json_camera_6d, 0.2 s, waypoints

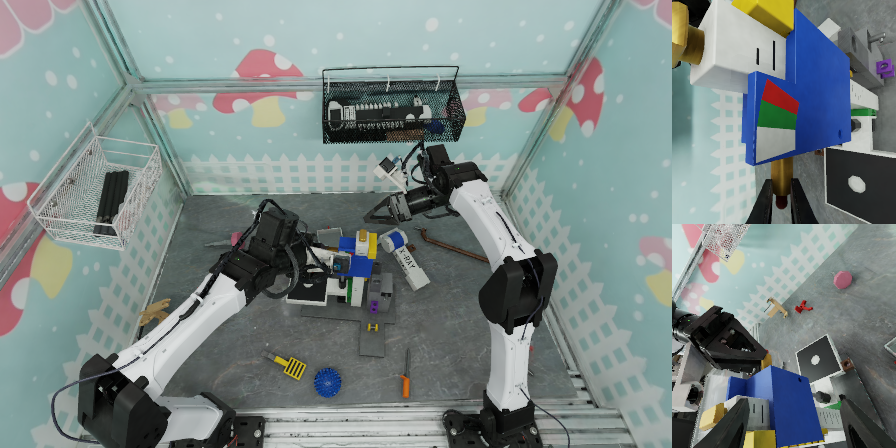R 82 -18 794, -92 31 24, 21 -12 97, 67. L -29 61 777, 55 -6 83, -8 99 12, 16. Camera 892, 0 -63 -77
{"right": {"position": [0.082, -0.018, 0.794], "rotation": [-0.333, -0.942, -0.046, 0.210, -0.121, 0.970], "gripper": 0.067}, "left": {"position": [-0.029, 0.061, 0.777], "rotation": [0.830, 0.128, -0.542, -0.076, 0.990, 0.118], "gripper": 0.016}}

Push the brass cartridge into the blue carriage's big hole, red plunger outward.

{"right": {"position": [0.083, -0.018, 0.794], "rotation": [-0.333, -0.942, -0.046, 0.210, -0.121, 0.970], "gripper": 0.066}, "left": {"position": [-0.023, 0.062, 0.775], "rotation": [0.827, 0.128, -0.548, -0.082, 0.991, 0.107], "gripper": 0.000}}
